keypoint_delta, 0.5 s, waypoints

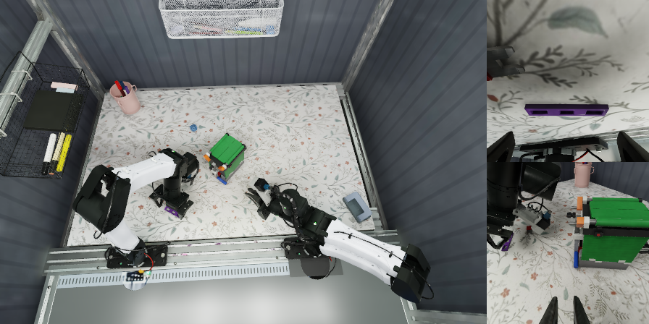R 25 829 313, -77 34 53, 56 0 83, 15. L -257 928 283, -20 92 -35, 88 1 -47, 92. Camera 965, 0 89 46, 100 0 0

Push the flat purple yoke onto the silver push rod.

R499499499499502498505502506 L501517500506502502498502506
